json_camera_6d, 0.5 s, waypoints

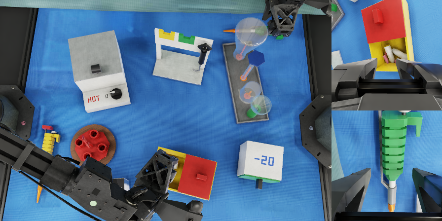R 303 -253 886, -9 28 96, 0 96 -28, 45. L 0 151 694, 34 -5 94, -39 90 18, 32. Camera 819, 1 -27 -96
{"right": {"position": [0.303, -0.253, 0.886], "rotation": [0.996, 0.023, 0.091, 0.003, 0.961, -0.276], "gripper": 0.045}, "left": {"position": [0.000, 0.151, 0.694], "rotation": [0.856, 0.431, -0.287, -0.392, 0.901, 0.185], "gripper": 0.032}}

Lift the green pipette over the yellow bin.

{"right": {"position": [0.299, -0.245, 0.910], "rotation": [0.995, 0.023, 0.093, 0.004, 0.961, -0.276], "gripper": 0.047}, "left": {"position": [0.000, 0.151, 0.694], "rotation": [0.856, 0.430, -0.286, -0.391, 0.902, 0.184], "gripper": 0.033}}
